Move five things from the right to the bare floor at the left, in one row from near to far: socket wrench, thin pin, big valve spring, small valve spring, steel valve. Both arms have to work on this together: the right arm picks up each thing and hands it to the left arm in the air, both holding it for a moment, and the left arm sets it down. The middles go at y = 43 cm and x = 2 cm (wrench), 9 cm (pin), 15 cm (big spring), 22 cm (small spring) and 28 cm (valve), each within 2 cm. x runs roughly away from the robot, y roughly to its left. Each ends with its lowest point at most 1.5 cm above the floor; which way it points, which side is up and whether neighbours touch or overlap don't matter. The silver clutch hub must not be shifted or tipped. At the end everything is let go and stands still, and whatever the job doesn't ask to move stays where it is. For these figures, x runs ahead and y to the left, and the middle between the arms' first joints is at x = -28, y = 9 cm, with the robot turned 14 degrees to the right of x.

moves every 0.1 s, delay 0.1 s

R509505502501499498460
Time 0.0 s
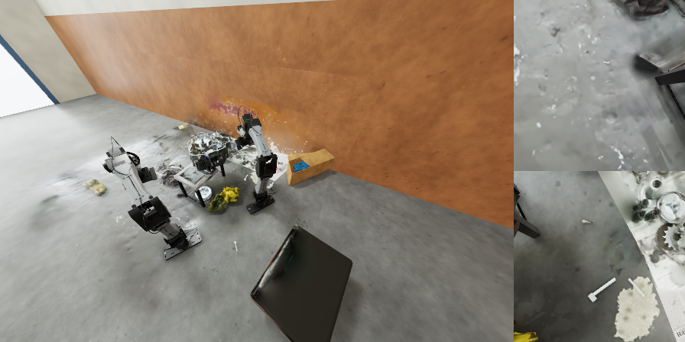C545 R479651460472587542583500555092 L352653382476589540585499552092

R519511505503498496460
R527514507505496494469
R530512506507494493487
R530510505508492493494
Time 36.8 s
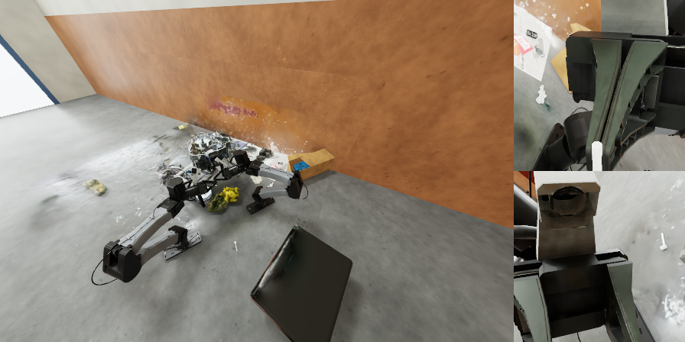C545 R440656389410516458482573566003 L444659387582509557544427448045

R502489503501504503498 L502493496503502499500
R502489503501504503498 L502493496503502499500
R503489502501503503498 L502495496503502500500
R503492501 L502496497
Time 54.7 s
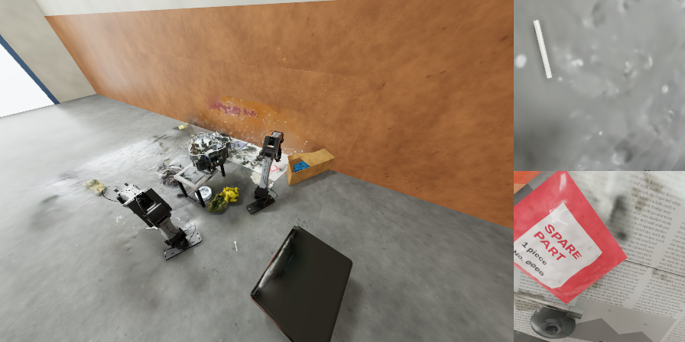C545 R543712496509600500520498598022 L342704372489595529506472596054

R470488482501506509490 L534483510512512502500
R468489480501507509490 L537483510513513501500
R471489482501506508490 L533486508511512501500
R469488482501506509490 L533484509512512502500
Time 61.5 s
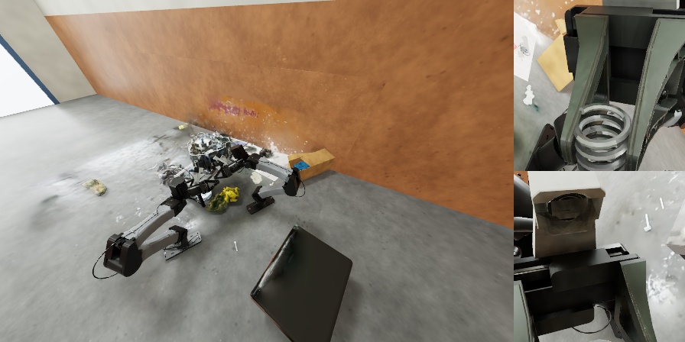C545 R441655391414530458489569572022 L447659388586505551539428442064

R501496498 L500497498
R501498499
hold
hold
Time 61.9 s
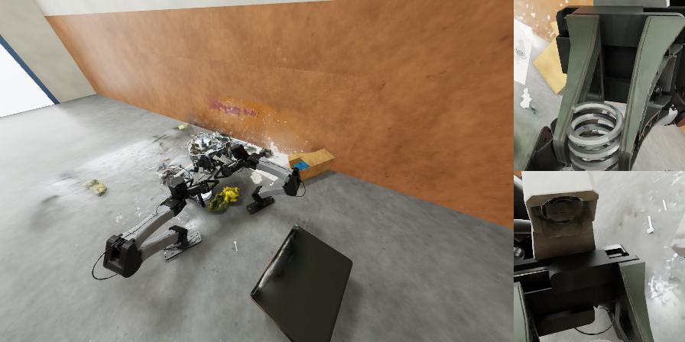C545 R441654390414529457488569571022 L447658387586504550538429440064

L500500501500500500460
L500500501500500500460
L500500501500500500460
L500500501500500500474
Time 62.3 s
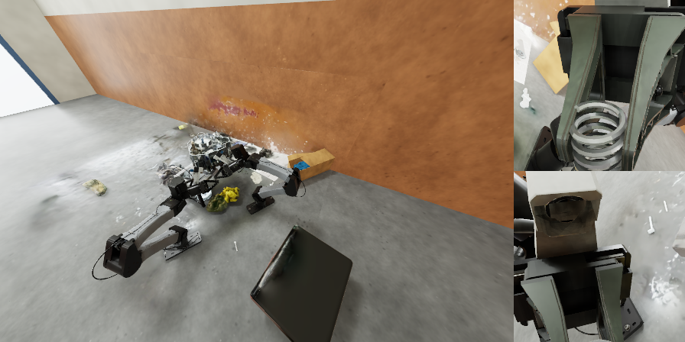C545 R442654390414529457488569571022 L447658387586504550538430440024

L500501501500500500478
L500501501500500500478
L500501501500499500478
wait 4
R500500499500500500537
R500500499500500500537
R500501500500501500528 L500502500
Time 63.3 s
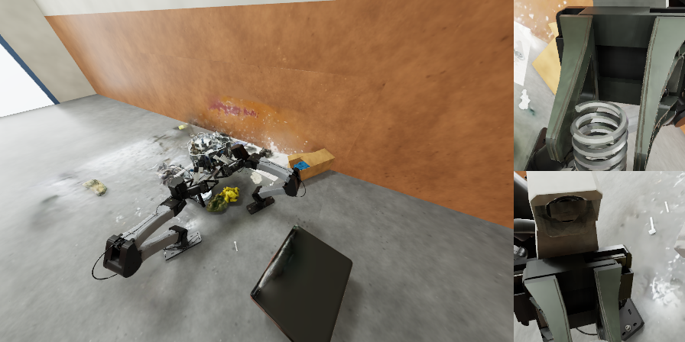C545 R442653390414528457487569571044 L447657387587503550538430439022

R500502501 L499503501
R510501509502507503500 L489502496502496499490
R518501517504512506500 L479501490505493498490
R522509527504518503500 L469502487501489499490
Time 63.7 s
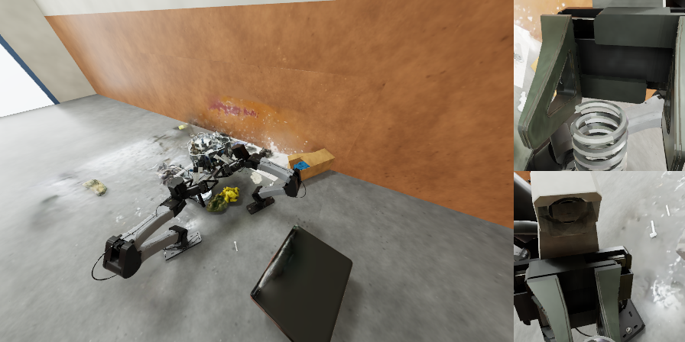C545 R443652391412526460487567573059 L446656386586501551538431438022

R521519531502520498500 L465504491494486501490
R516529535500520492500 L465506495488486502490
R514532537499519490500 L465498497487485502490
R514530536499519490500 L464492497489485502490
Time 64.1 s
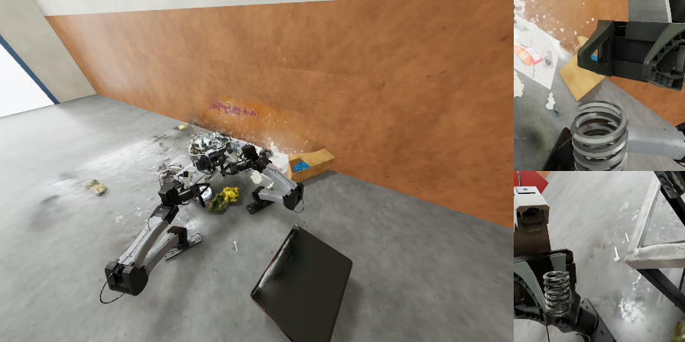C545 R451653401405526482504566575059 L434658383576508564549427452022

R515529535498518491500 L465490495491486503490
R516528535498518490500 L465495494493486503490
R516529536497518490500 L466497494494486504490
R515528537497517489500 L467499494495486504490
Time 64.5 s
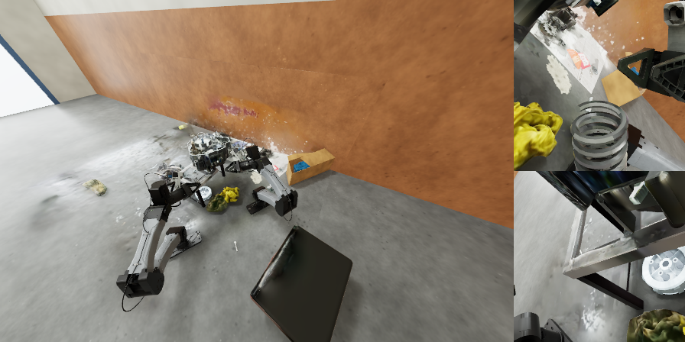C545 R456660413406535504528567569059 L420659383560522577559422477022

R515529538496517489500 L468500494495486504490
R516529539497517488477 L468502496495486503490
R518529539497517487477 L467503498494486502490
R520530540496517486489 L467506501493487501490
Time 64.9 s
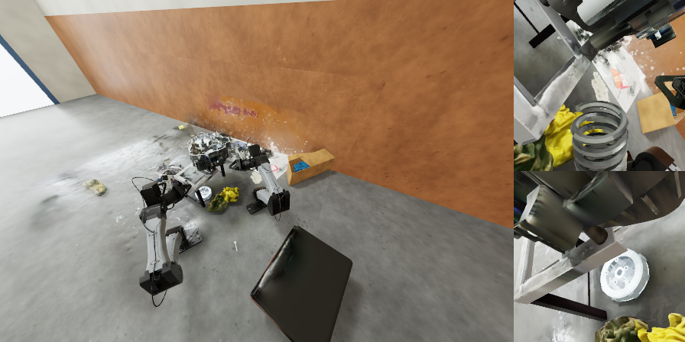C545 R460665424412543520545566560042 L407662382541533585564423499022

R521529540496517486500 L468508502492487500490
R522528539496517486500 L469510502492488500490
R523525539497517486500 L469511501491488500490
R524523540498517487500 L467513502490488500490
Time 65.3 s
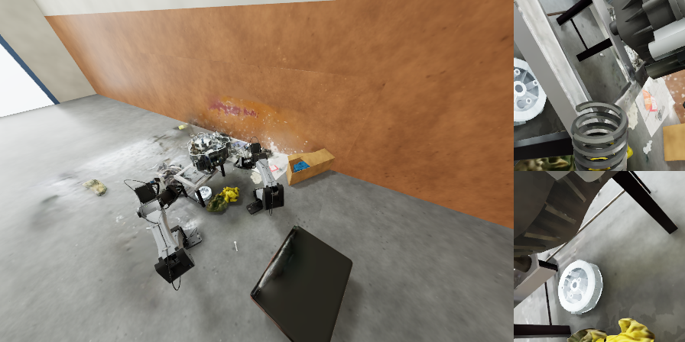C545 R466673436422554531562563547037 L396666382526542587562424519022

R525522540498516487500 L466515502489487500490
R525521540497516487500 L465517501488487499490
R526520539496516487500 L465518499487487499490
R527518539496517487500 L464519498486488499490
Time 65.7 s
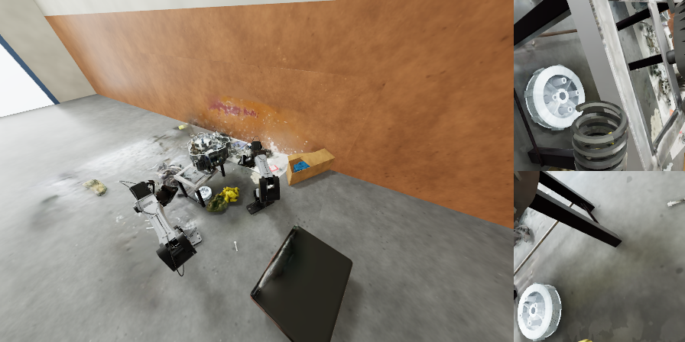C545 R471679448434564540575557533037 L385672383515553583557426537022

R528518539496517487500 L465519497486488499490
R528517539496517488500 L465520497485488499490
R529518538495518489500 L466520496485488499490
R529519537494518489500 L465520495485488498490
